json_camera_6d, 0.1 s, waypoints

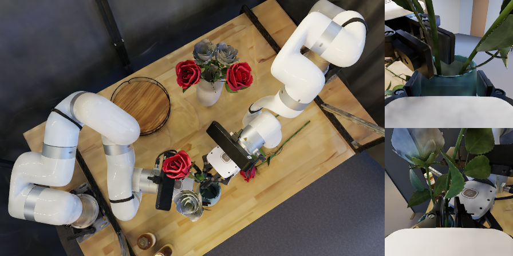R 29 169 1014, -74 67 1, -60 -68 41, 17. L 61 203 1060, 99 14 -1, -14 95 -28, 78. Camera 1258, 0 -28 -96
{"right": {"position": [0.029, 0.169, 1.014], "rotation": [-0.283, -0.298, -0.912, -0.605, -0.682, 0.411], "gripper": 0.017}, "left": {"position": [0.061, 0.203, 1.060], "rotation": [0.034, -0.276, -0.960, -0.136, 0.951, -0.278], "gripper": 0.078}}

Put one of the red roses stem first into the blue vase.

{"right": {"position": [0.029, 0.170, 1.016], "rotation": [-0.285, -0.297, -0.912, -0.605, -0.682, 0.411], "gripper": 0.000}, "left": {"position": [0.061, 0.202, 1.060], "rotation": [0.034, -0.276, -0.960, -0.136, 0.951, -0.278], "gripper": 0.066}}
